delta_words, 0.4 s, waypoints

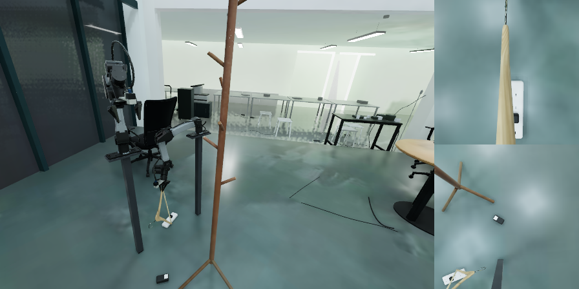R -396 239 837, 32 89 -33, -70 -1 -71, 93. L -421 988 1307, -10 93 -35, -93 4 37, 12. Camera 1417, 2 38 92, 100 -5 0

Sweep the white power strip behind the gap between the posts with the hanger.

R right 0 L left 16 away 18 tipaway 3 ccw 1 tipleft 4 close 12
